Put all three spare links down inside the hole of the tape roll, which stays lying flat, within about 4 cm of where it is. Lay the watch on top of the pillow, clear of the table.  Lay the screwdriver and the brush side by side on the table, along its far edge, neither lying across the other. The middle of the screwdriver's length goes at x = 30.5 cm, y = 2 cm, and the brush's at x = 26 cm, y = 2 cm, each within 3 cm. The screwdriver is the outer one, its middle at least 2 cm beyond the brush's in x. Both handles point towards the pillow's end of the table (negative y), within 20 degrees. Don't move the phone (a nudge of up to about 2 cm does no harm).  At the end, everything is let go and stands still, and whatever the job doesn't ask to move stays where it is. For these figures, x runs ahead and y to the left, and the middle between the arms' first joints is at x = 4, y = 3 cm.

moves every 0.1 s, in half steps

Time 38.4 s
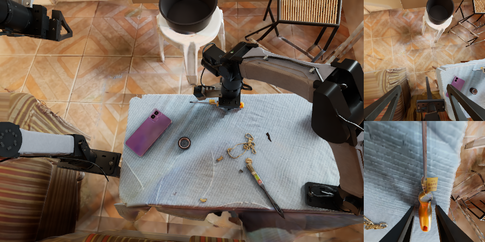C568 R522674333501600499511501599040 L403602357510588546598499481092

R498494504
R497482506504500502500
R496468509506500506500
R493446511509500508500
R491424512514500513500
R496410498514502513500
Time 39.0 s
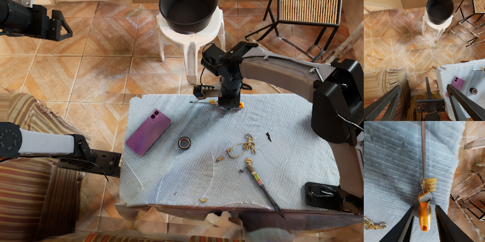C568 R521673333500600500510500599040 L403602357510588546598499481092

R504400479513504511500
R517412449509514508500
R531440422504524502500
R539462415500530500500
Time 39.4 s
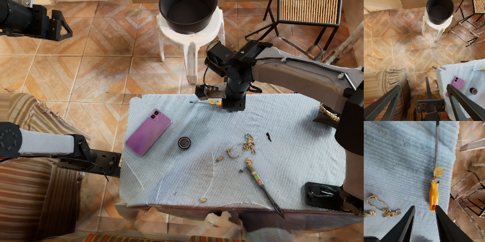C568 R523664325498600502514498599040 L403602357510588546598499481092

R535472420503536501500
R532474426506538503500
R529472430509540504500
R527472431510542506494
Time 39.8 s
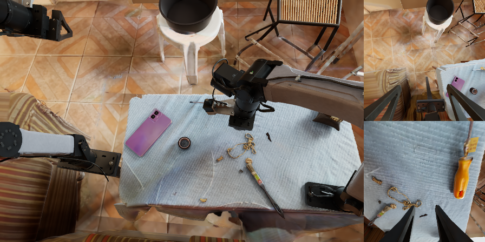C568 R529663310501600499528501596039 L403602357510588546598499481092

R526474432510542506494
R528476433509542504500
R530478432509542504500
R532482431509544504500
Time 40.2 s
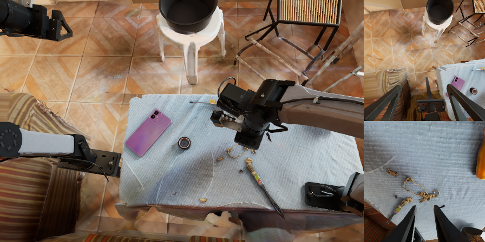C568 R533662296502600499542500591035 L403602357510588546598499481092

R534482430509544504500
R532484431509544504500
R530486436507544505500
R530488444507542505500
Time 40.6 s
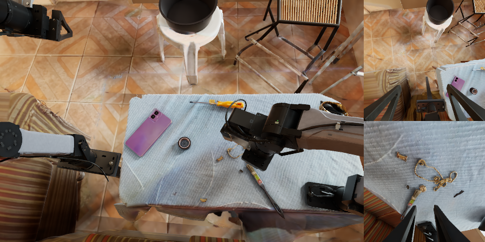C568 R537661284502600499554500584035 L403602357510588546598499481092

R524490461507536505500
R519494468507536505500
R517496474506534503500
R517498477506534503500
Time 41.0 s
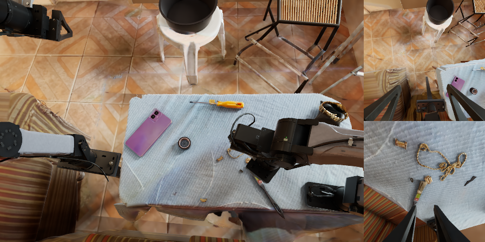C568 R540662276503600499566499575035 L403602357510588546598499481092

R512498481506530506500
R510496490506524506500
R508498493506526506500
R506500494506530506500
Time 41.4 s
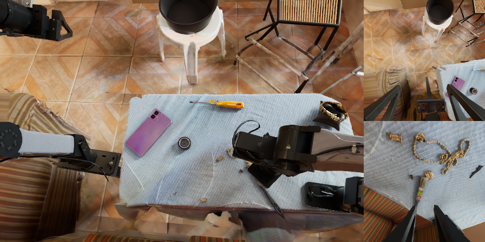C568 R542663273504600499574498567035 L403602357510588546598499481092

R508502493504532507500
R507500496504528507500
R503500498504536507500
R500502500504542507500
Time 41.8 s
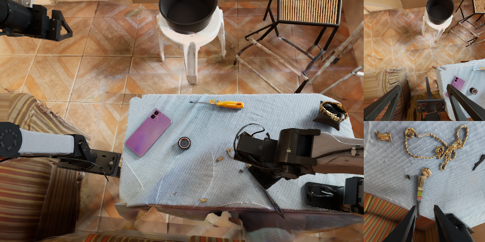C568 R543664272504600498582498557035 L403602357510588546598499481092

R500500500504534507500
R501498502503524505500
R501496502503514505500
R504496502503510505500
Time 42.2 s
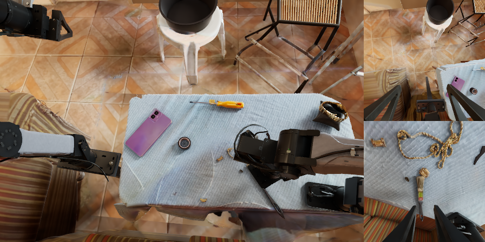C568 R542665272503600498587498549035 L403602357510588546598499481092

R502496503503508505500
R504496502503506505500
R502494503503504505500
R502494503503504505500
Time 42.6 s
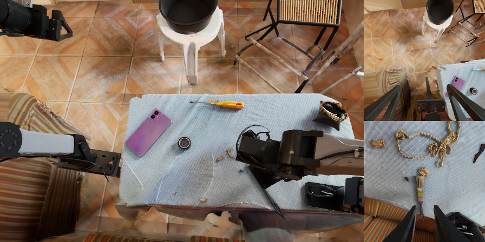C568 R543664272502600498588499547035 L403602357510588546598499481092

R500496504
hold
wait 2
R499504498
R497510495
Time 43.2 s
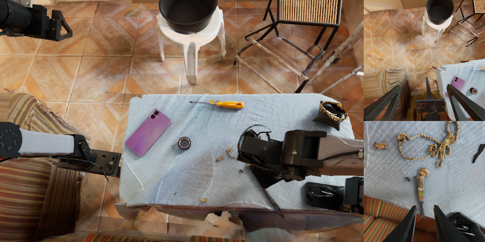C568 R542664272500600499589501546035 L403602357510588546598499481092

R495512491
R494516490
R492516486
R492518486501500497500
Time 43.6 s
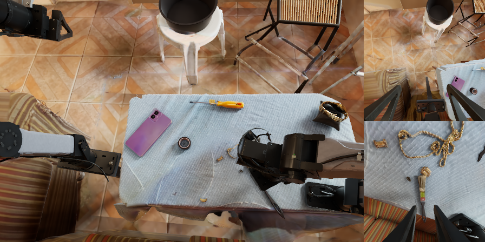C568 R542665270499600499589502545035 L403602357510588546598499481092

R493518488
R496522493
R500526496500500493500
R501530497500500493500
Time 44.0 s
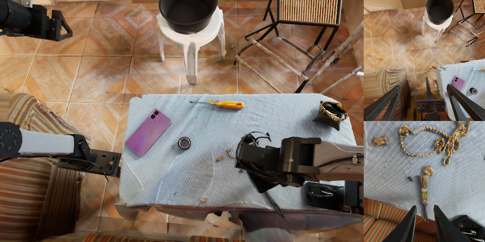C568 R541667269499600499589501545035 L403602357510588546598499481092

R501530497
R501530497
R499528498
R499526498
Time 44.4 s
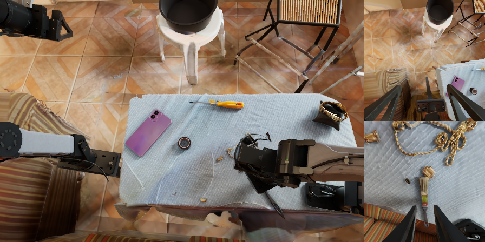C568 R541670269499600499590501544035 L403602357510588546598499481092

R499524498
R499522498
R500522500
R502520499
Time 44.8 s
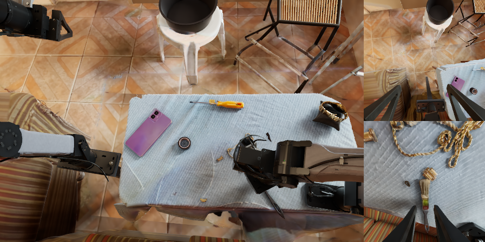C568 R541672269499600499590501544035 L403602357510588546598499481092

R503520498
R503520498
R503522498
R503522498
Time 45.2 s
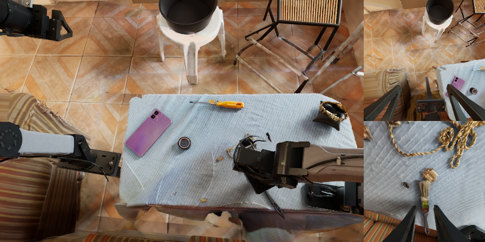C568 R541674269499600499590501544035 L403602357510588546598499481092

R502520499
R502520499
R502520499
R503522498
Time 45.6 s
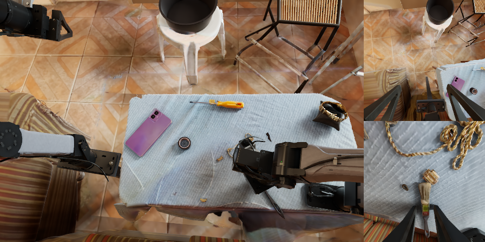C568 R541675269499600499590501544035 L403602357510588546598499481092

R503520498
R500500500500500500500
hold
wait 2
R500500500500500500465
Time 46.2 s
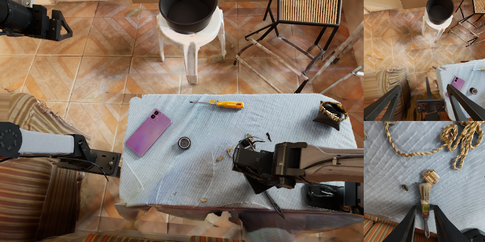C568 R541675269499600499590501544024 L403602357510588546598499481092

R500500500500500500465
R500500500500500500487
R500500500500500500488
R500500500500500500488
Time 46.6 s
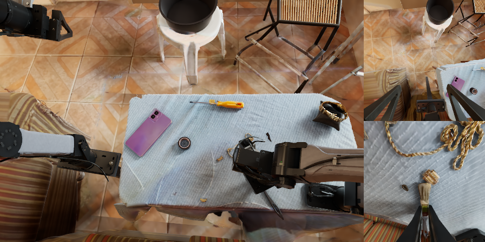C568 R540675269499600499590501544013 L403602357510588546598499481092

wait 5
R500494500
R500486500
R500472500
R500458500
R495440507
R488426516
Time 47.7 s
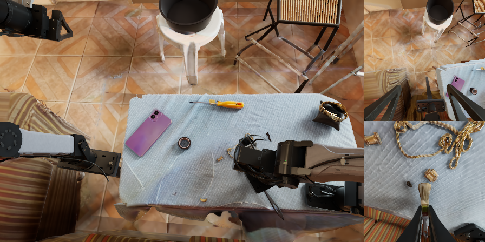C568 R539670270497600500590503544013 L403602357510588546598499481092

R475434537500492496490
R472448555499482494490
R470466561498474492490
R471488563497468488490
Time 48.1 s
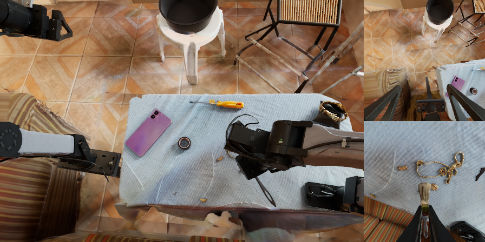C568 R532662279494600501588505547013 L403602357510588546598499481092

R469496562497462488490
R462498566496460489490
R458498568497460490490
R457500569498460492490
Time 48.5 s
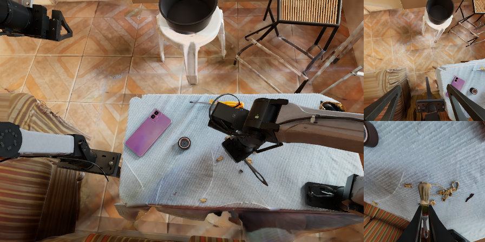C568 R524662290496600501580503560013 L403602357510588546598499481092

R459500565498460492490
R460502567497460490490
R461502569495460491490
R463504568495460491490
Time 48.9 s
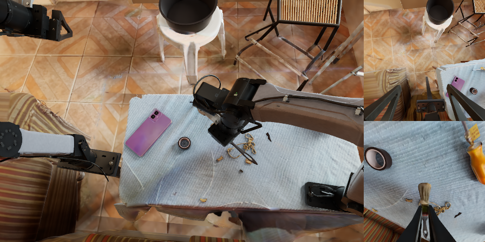C568 R515661302496600501570502572013 L403602357510588546598499481092

R464506567494460490490
R463506565494460490490
R472508551494466490490
R479514544494468490490
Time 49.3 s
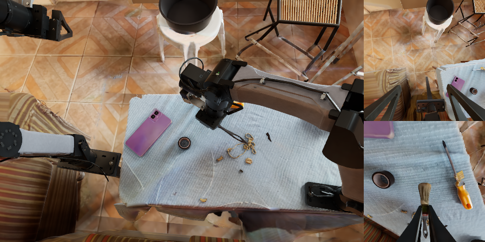C568 R506661314495600502558501581013 L403602357510588546598499481092

R485518541493468488490
R482526540493470488490
R487536538493470488490
R502532520493478488490
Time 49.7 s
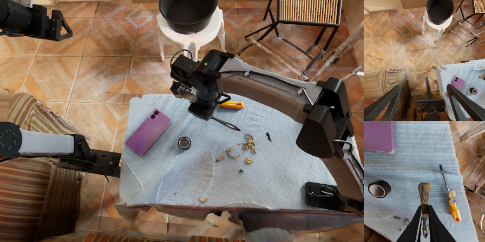C568 R501664321496600502548501588013 L403602357510588546598499481092

R508538509493476488490
R507538508494474490490
R503540512495474491490
R503542512496476493490
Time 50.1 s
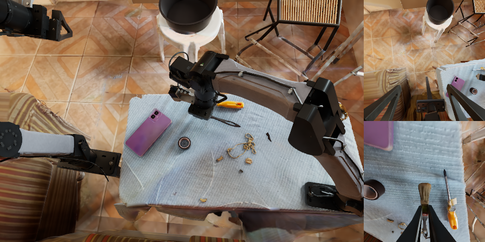C568 R501667322498600500539501592013 L403602357510588546598499481092

R504538511496474493490
R502534511497472495490
R499536510498470497490
R499534510498474497490
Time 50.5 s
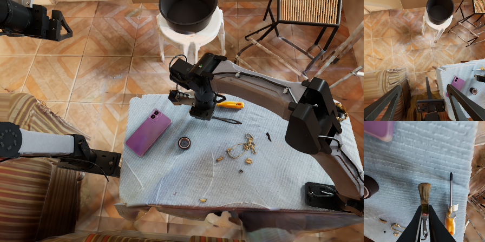C568 R501670323500600499530501595013 L403602357510588546598499481092

R497534511501468497490
R499536510501460497490
R501536509500468496490
R506536506499478494490
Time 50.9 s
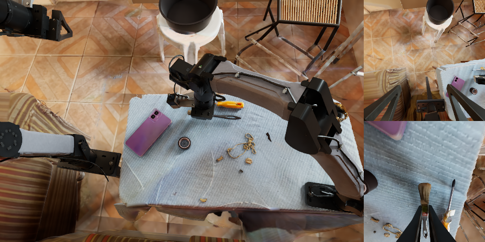C568 R500671323498600500515500599013 L403602357510588546598499481092

R505532504497486495490
R505532504497492495490
R506532503497494495490
R506532503497496495490
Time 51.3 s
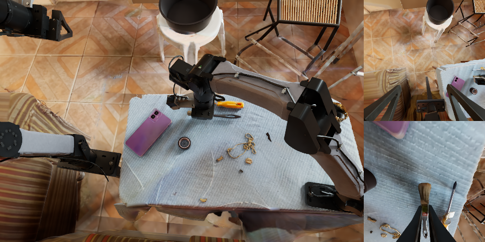C568 R500672323499600500512500599013 L403602357510588546598499481092

R506528503497496495490
R506518503
R504506502
hold
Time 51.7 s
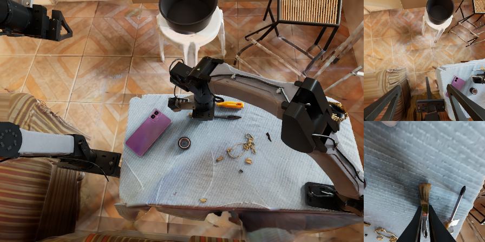C568 R501675324501600499510501599013 L403602357510588546598499481092

hold
R499498503502500499519
R498498501502502499519
R499498503500502500515
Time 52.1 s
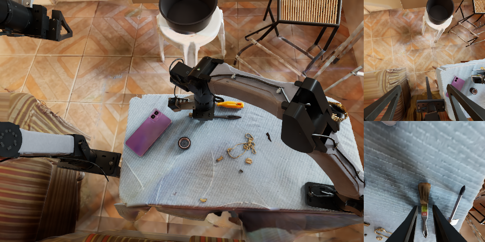C568 R501675324501600499510501600030 L403602357510588546598499481092

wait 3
R496486500502500503500
R495474503503500505500
R491452505506500510500
R490430506510500513500
R496420498510500513500
R505410488510500513500
R519414473509502511500
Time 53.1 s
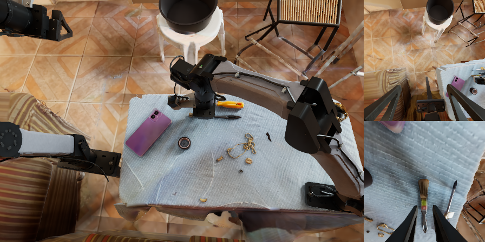C568 R502670323499600501510500600031 L403602357510588546598499481092

R531430457505504509500
R541452444504506507500
R542464437504508507500
R529466446507506508500
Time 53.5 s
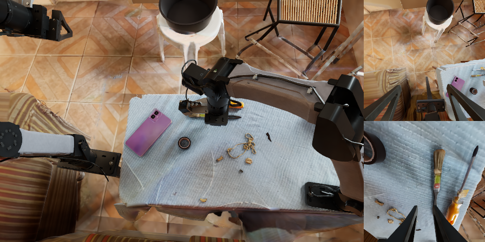C568 R511667315502600498513501599031 L403602357510588546598499481092

R522464446509506511500
R527466443510506513500
R538470434508508509500
R538470434508508509500
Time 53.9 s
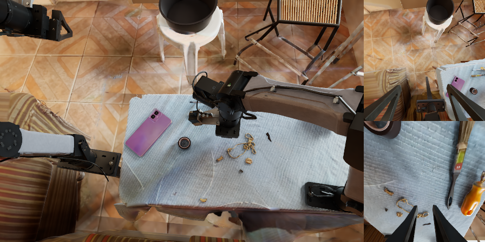C568 R519666306502600499515501599031 L403602357510588546598499481092

R537472435508508509500
R540476433506508510500
R543480434505508509500
R540482438505508509500
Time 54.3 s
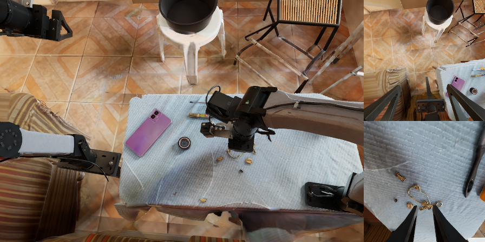C568 R527666295503600499518501598031 L403602357510588546598499481092

R534484443505508509500
R523486457505508509500
R517490465505508509500
R513494470505508509500
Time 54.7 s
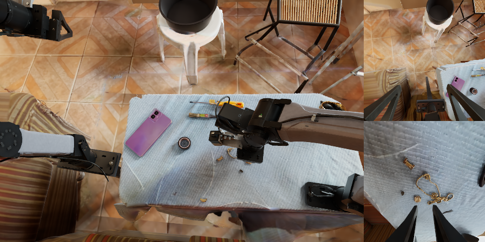C568 R533666289503600499521500598031 L403602357510588546598499481092

R514498471504506507500
R511496475504506507500
R505492481505504509500
R503492485504504507500
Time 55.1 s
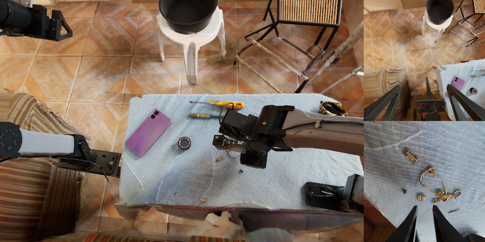C568 R535668286503600499524500597031 L403602357510588546598499481092

R501496486504506507500
R503500485504506507500
R504498486501506506500
R502496487501506506500
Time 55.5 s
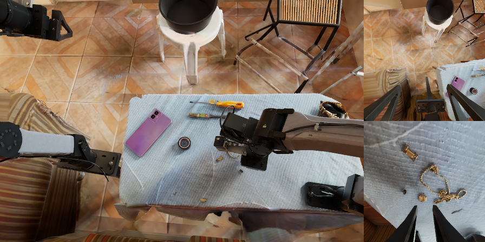C568 R536669285504600498526500596031 L403602357510588546598499481092

R498496489501508506500
R498496489501506506500
R501496490501504506500
R501494490
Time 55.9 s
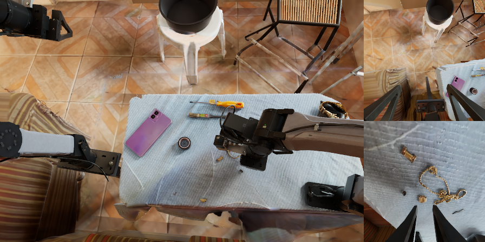C568 R535669285503600499529500596031 L403602357510588546598499481092

R500494488
R498492489
R499492491
R499490491
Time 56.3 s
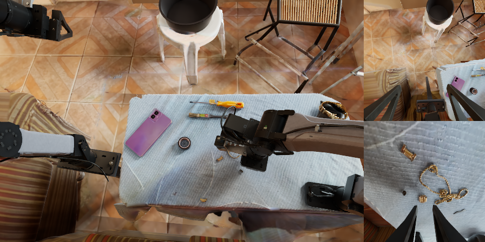C568 R536670284503600499529500596031 L403602357510588546598499481092

R496490493
R497494495
hold
hold
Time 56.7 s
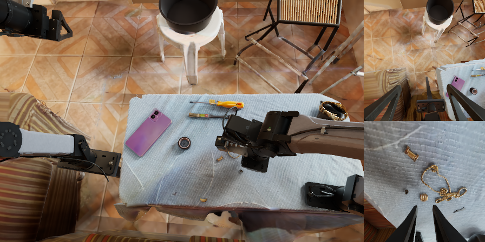C568 R536669284501600500529500596031 L403602357510588546598499481092

hold
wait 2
R500512496500504500500
R499520494500508500500
R500526493500510500500
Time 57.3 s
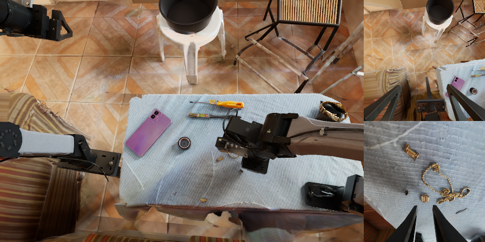C568 R536670283501600500531500595031 L403602357510588546598499481092

R498518497500508500500
R496518500
R496520500
R498524501
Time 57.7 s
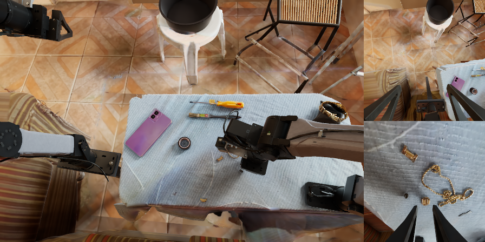C568 R536672283500600501534500594031 L403602357510588546598499481092

R502526499
R500526500
R502526499
R502526499
